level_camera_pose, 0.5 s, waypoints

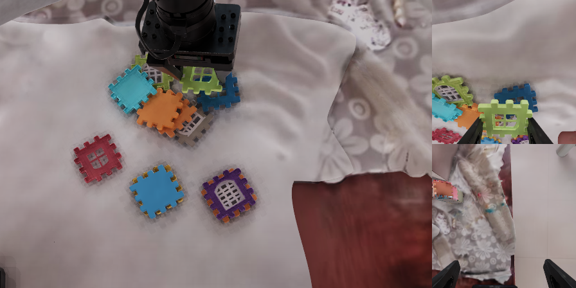R 406 402 436, -7 89 45, 99 2 12, 95. L -75 663 342, 2 99 -11, 99 -4 -14, 50. Camera 711, -8 93 35, 100 9 0
R602600359493589545599502512095 L481666336502599489599496486050

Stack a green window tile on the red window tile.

L466661326500600494583497445040
